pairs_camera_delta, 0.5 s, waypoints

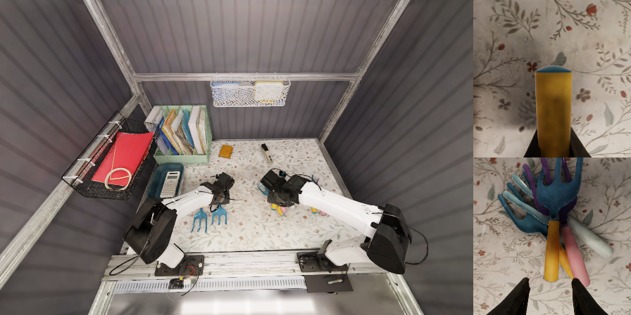R 194 198 722, 8 34 94, 98 16 -15, 43. L -87 221 807, 0 33 94, 100 -4 2, 21. Camera 796, -1 -63 -78

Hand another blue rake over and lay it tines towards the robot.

R: position x=-1 y=+2 z=+3 rotation rx=+0.3 ry=-0.1 rz=+0.2 grip=-1 | L: position x=+2 y=+4 z=+2 rotation rx=-0.5 ry=-0.4 rz=+0.5 grip=-16
